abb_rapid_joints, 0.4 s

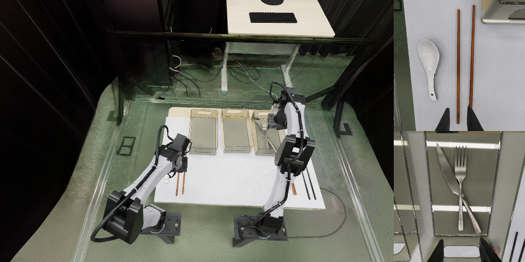R joints -12 128 123 -77 -1 -10, 457 -316 129, 15 1 -99, -1 -100 -1, 39. L joints -23 71 51 -56 -6 -21, 232 154 109, 27 0 -96, -1 -100 -1, 17. Camera -154 48 981, 56 2 -83, 4 -100 0
T_ROB_R: MoveAbsJ [-11.6,127.8,123.1,-77.4,-1.3,-10.2], vmax, fine, tool0;
T_ROB_R: g_MoveTo 38.6;
T_ROB_L: MoveAbsJ [-22.7,70.9,50.7,-55.6,-5.8,-21.0], vmax, fine, tool0;
T_ROB_L: g_MoveTo 17.2;

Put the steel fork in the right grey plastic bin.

T_ROB_R: MoveAbsJ [-11.5,126.1,124.0,-77.8,-1.4,-10.1], vmax, fine, tool0;
T_ROB_R: g_MoveTo 39.8;
T_ROB_L: g_MoveTo 17.1;
